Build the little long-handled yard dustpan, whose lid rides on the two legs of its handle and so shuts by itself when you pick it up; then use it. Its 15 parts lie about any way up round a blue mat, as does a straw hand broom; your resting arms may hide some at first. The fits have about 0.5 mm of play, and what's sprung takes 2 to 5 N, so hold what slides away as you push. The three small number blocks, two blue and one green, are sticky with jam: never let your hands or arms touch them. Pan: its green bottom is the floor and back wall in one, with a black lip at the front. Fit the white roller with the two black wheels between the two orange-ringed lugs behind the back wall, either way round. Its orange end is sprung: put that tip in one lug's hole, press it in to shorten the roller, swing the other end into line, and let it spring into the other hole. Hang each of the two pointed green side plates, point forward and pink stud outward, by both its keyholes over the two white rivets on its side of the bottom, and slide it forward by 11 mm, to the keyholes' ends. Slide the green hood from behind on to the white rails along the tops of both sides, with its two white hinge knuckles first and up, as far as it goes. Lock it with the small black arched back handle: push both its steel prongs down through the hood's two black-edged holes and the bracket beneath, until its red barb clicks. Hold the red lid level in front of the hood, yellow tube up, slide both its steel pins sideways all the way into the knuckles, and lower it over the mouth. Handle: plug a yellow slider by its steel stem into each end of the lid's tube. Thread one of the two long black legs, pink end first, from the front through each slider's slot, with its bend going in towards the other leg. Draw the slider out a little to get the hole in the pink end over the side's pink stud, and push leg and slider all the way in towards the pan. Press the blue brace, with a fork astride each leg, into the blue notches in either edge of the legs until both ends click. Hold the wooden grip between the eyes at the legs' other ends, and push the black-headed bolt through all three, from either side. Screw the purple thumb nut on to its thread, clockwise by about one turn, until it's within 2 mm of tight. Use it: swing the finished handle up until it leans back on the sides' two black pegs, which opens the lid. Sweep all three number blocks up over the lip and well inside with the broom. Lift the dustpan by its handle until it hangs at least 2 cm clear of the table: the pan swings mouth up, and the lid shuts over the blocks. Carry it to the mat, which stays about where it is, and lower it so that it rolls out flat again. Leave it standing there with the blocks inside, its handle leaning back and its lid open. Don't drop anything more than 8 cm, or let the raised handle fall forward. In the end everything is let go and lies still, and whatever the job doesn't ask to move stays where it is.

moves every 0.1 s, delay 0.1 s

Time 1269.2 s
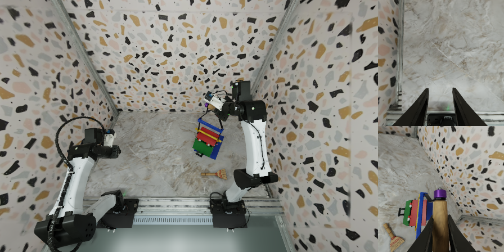C550 R532618371462565566551456573025 L400676344502585552600495503043

R506518510503500501490
R508510516505499502490
R508504520507499502490
R509498522508498502490
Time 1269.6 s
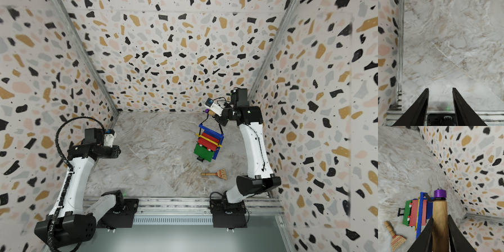C550 R535628372463568563552459575025 L400676344502585552600495503043

R508498522507498501490
R510500526507498500490
R512505531506499499490
R514513535505499499490
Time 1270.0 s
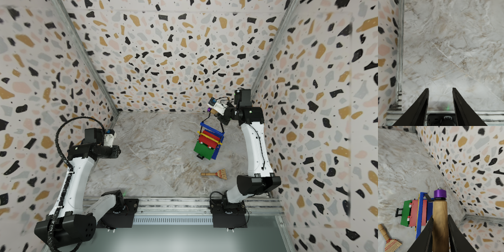C550 R538628376461565566553457573025 L400676344502585552600495503044

R513523535
R510531531
R506536527496497501490
R504539522496497501490
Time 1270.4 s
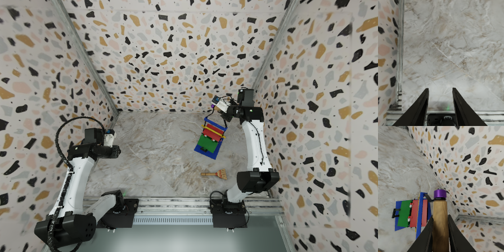C550 R544631385464560571553450569025 L400676344502585552600495503044

R502541518495497501490
R499542512496497501490
R497541506497497501490
R494538501499497500490
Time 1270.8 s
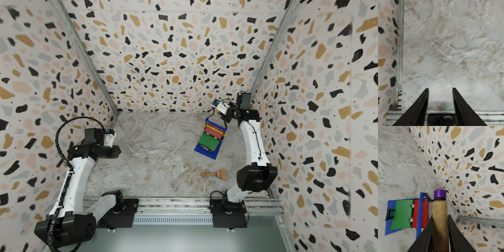C550 R547641390465561571552449569025 L400676344502585552600495503044

R493529495502498499490
R492515489506499497490
R491507486510500495490
R487511483510500493490
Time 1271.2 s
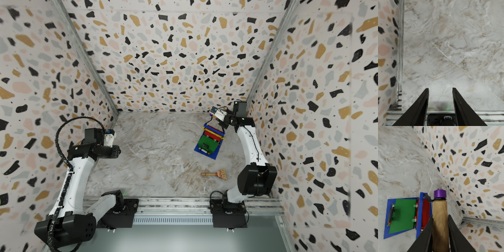C550 R546651389464561570551450570025 L400676344502585552600495503044

R487514484510501493490
R492513491506501494490
R493514494504502494490
R494515494503502494490
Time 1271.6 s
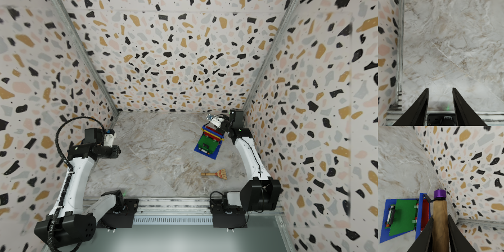C550 R541653383465553577546438564025 L400676344502585552600495503044

R494515492504503494490
R497515494502503495490
R498515496501503495490
R499515497500503496490
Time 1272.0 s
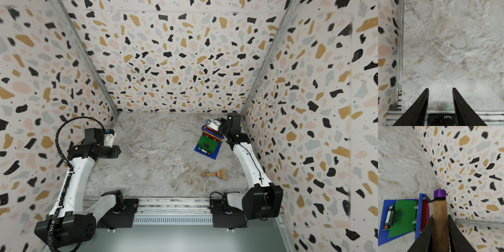C550 R539654380467550580544433560025 L400676344502585552600495503044

R498516496500503495490
R499516496500503495490
R499517497499503495490
R499517497499503496490
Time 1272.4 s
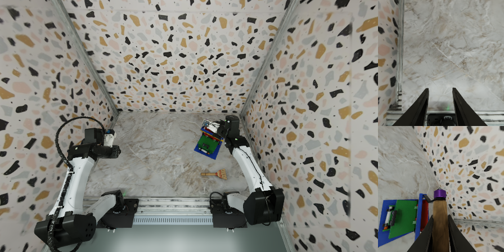C550 R538654378468547582543430557025 L400676344502585552600495503044

R500516499498503496490
R502516501497503496490
R502515502497503497490
R503515502497503497490
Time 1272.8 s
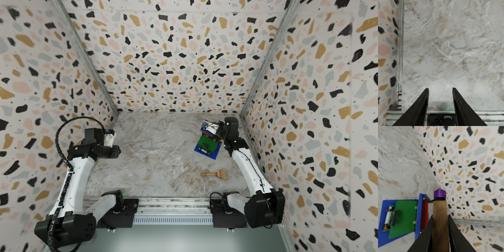C550 R537655377469546583542428555025 L400676344502585552600495503044

R503515502496503497490
R503515502496503497490
R503515502496503497490
R503515502496503497490
R503515502496503497490
R503515502496503497490
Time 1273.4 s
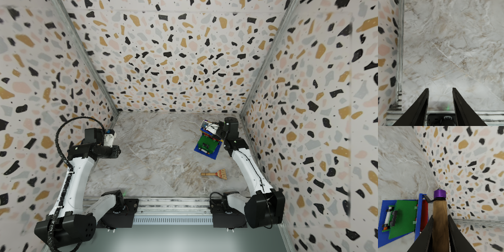C550 R537655377469545583542428555025 L400676344502585552600495503044

R503515502496503497490
R504515502496502498490
R504514501496502498490
R503514501496502498490
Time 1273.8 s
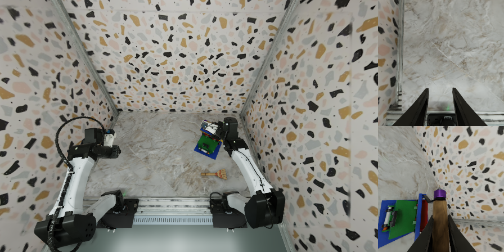C550 R536655377469545584541427554025 L400676344502585552600495503044

R504514501495502498490
R503514501495502498540
R503514501495501498540
R503515500495501498540
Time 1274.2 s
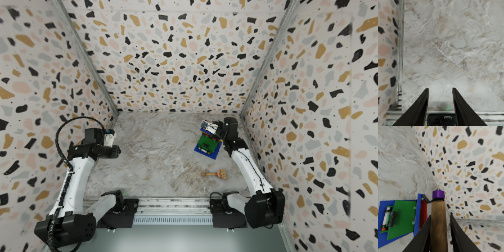C550 R537654378470543585542426552047 L400676344502585552600495503044

R503522497491501498523
R503526496490501498517
R504528495489501498506
R504528494488501497500
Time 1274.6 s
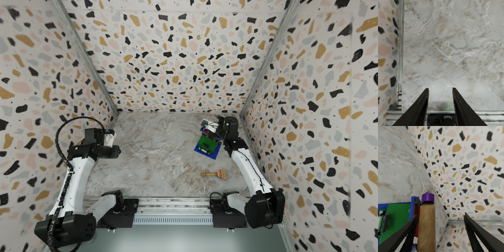C550 R536652379470539587542424549084 L400676344502585552600495503044

R504530494487501497500
R504531494487501497500
R504531494487501497500
R504530494487501497500
R504531494487501497500
R504531494487501498500
R504531494487501498500
R504530494487501498500
R500500500500500500500
hold
R500503499
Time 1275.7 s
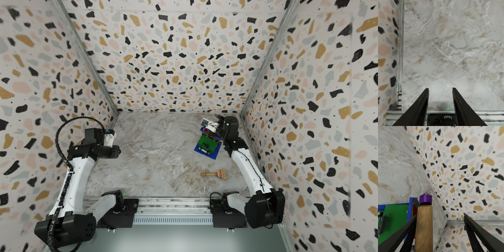C550 R536650380470536588542422546084 L400676344502585552600495503044

R501510497495500499500
R501509498496500499500
R500503499499500500500
R500500500
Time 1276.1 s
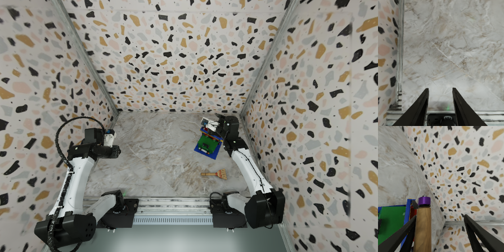C550 R536648381470534589542421544084 L400676344502585552600495503044

R500503499
R500507498497500500500
R500509497496500500500
R500510497495500499500
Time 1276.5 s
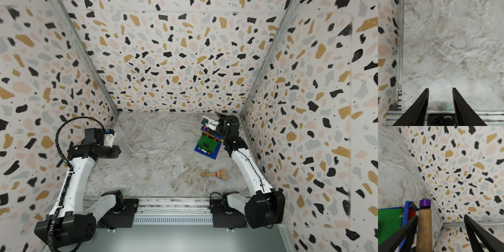C550 R536646382469530590543420541084 L400676344502585552600495503044

R501512497494500499500
R501515496493500499500
R501517496492500499500
R501518496492500499500
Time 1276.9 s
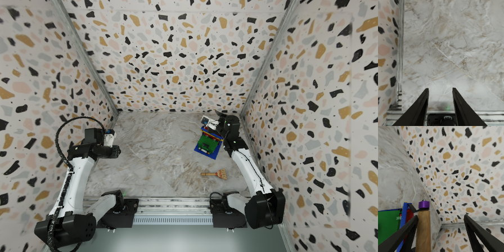C550 R536644382469527591543419539084 L400676344502585552600495503044

R501518496492500499500
R501519496491500499500
R501520496491500499500
R502520496491500499500
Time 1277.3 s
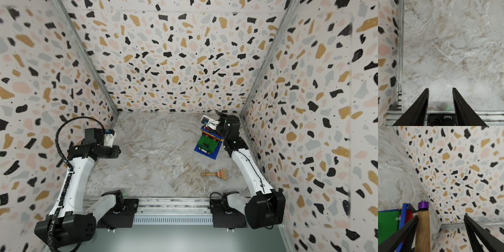C550 R536643382469527591543418538084 L400676344502585552600495503044

R501520496491500499500
R501520496491500499500
R500500500500500500500
hold
R500503499
R501512498495500499500
R501519499492500499500
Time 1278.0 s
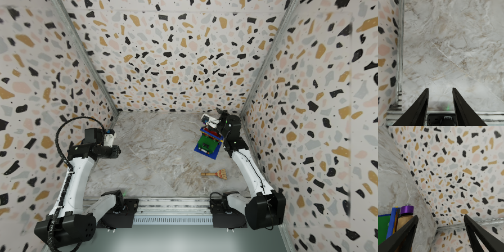C550 R535639383468520593544416533084 L400676344502585552600495503044

R501522499490500498500
R501519499492500499500
R500510499496500499500
R500506500498500500500
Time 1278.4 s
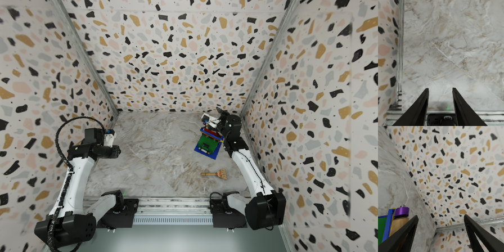C550 R535637383468517593544416530084 L400676344502585552600495503044

R500509499496500499500
R500515499493500499500
R500520499491500499500
R500522500490500498500
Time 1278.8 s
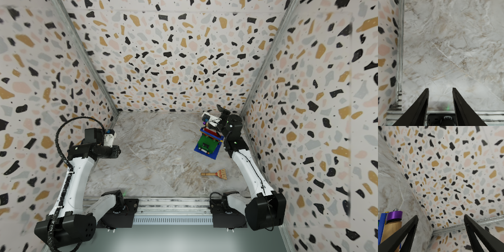C550 R535633384468511594545414526084 L400676344502585552600495503044

R500522500490500498500
R500522500490500498500
R500522500490500498500
R500522499490500498500
R500522500491500498500
R500521500491500499500
R500520500491500499500
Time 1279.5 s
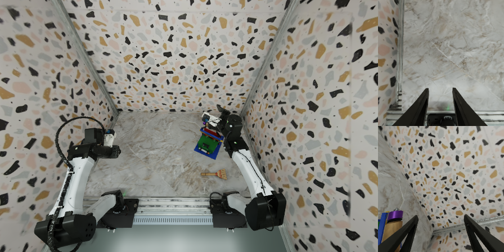C550 R535634384468512594545414526084 L400676344502585552600495503044

R500520500491500499500
R500520500491500499500
R500520500491500499500
R501520500491500499500
R500519500492500499500
R500515500494500499500
R500513500495500499500
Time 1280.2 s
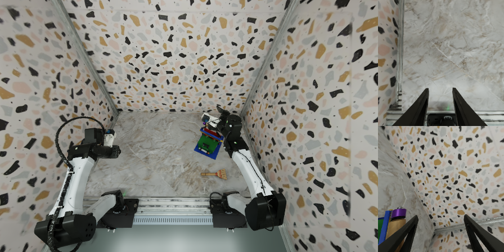C550 R535635383468515594544415528084 L400676344502585552600495503044

R500513500495500499500
R500513500495500499500
R500512500495500499500
R500512500495500499500
R500512500495500499500
R500512500495500499500
R500512500495500499500
R500510501496500499500
R500508501497500500500
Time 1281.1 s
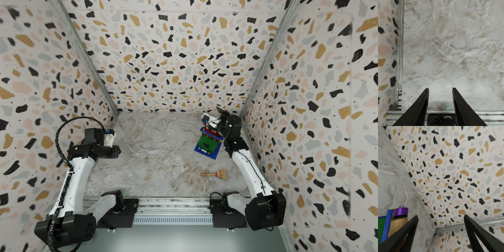C550 R535637383468516593544415530084 L400676344502585552600495503044

R500508501497500500500
R500508501497500500500
R500508501497500500500
R500508501497500500500
R500508501497500500500
R500508501497500500500
R500506500
R500505500
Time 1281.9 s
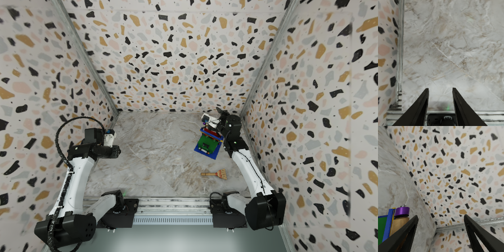C550 R535638383468518593544416531084 L400676344502585552600495503044

R500502500
hold
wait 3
R501492502
R503483504
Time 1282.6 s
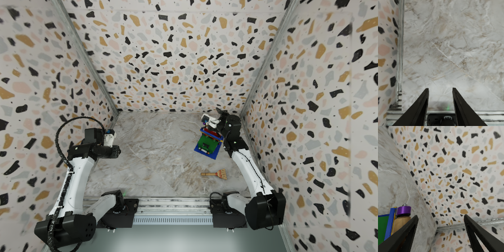C550 R535639383468519593544416532084 L400676344502585552600495503044

R506473509
R509467513499500501500
R515471520496500503500
R518479526492500504500
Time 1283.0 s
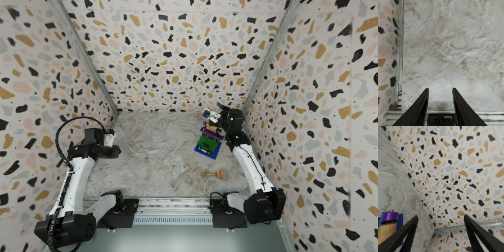C550 R536631386468519593544416532084 L400676344502585552600495503044

R521491530487500506500
R521499532484499507500
R515504523486499507500
R515509523484498508500
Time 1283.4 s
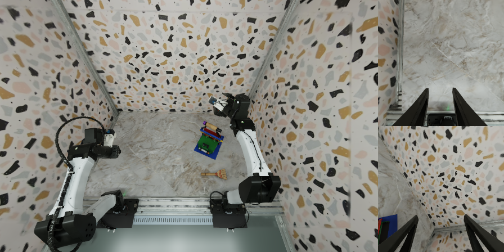C550 R543623398468525592549422538084 L400676344502585552600495503044

R514511522484498509500
R515508521486498508500
R514512517486499508500
R510512512487498507500
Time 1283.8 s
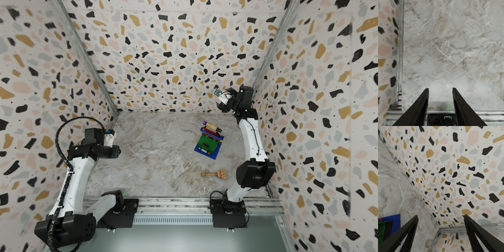C550 R548624407466534588555431548084 L400676344502585552600495503044

R508509511489498506500
R508509509490499505500
R506509505491499504500
R505508504493499504500
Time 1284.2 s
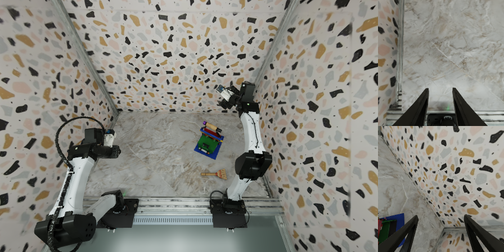C550 R551625411463539584558439554084 L400676344502585552600495503044

R506507503494499503500
R507506504494499503500
R507506505494500503500
R507506505494500503500
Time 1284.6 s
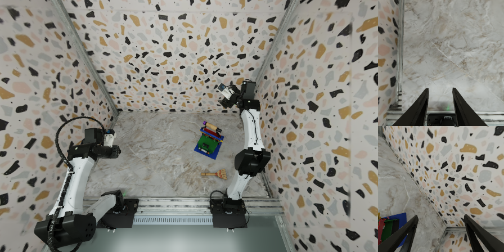C550 R552625413462542583559442556084 L400676344502585552600495503044

R505507503495500503500
R504506501496499502500
R503506498497499502500
R502503498
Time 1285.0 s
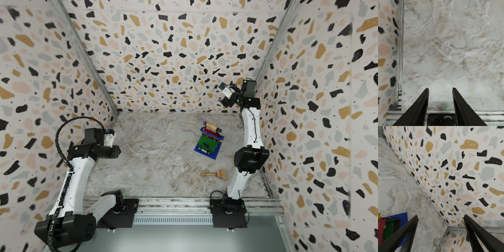C550 R553626414462544581560445558084 L400676344502585552600495503044

R502503499
R503503499
R503503499
R503503499
R503503499
R503503499
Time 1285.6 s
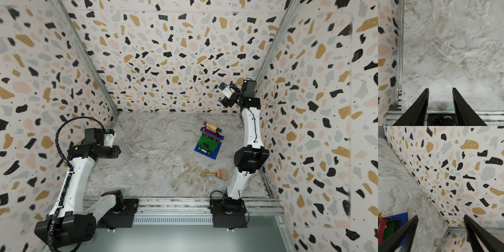C550 R553626414461544581560446559084 L400676344502585552600495503044

R502503499
R501503499
R501503499
R501503499
R501503499
R501502499
R502503499
